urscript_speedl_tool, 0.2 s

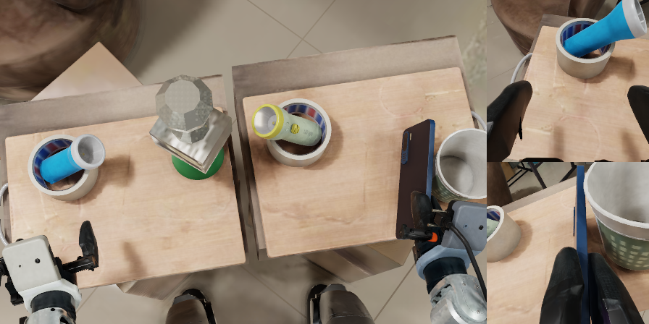R 235 810 151, -2 45 89, 96 26 -11, 7. L -245 813 102, -25 52 82, 96 0 29, 75. Camera 920, 0 97 24, 100 0 0

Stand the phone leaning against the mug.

speedl(in_tool([-0.020, 0.019, 0.009, -0.03, -0.01, 0.00]), a=5) # right
rq_move(255) # right
speedl(in_tool([0.000, 0.000, 0.000, 0.00, 0.00, 0.00]), a=5) # left
rq_move(1) # left
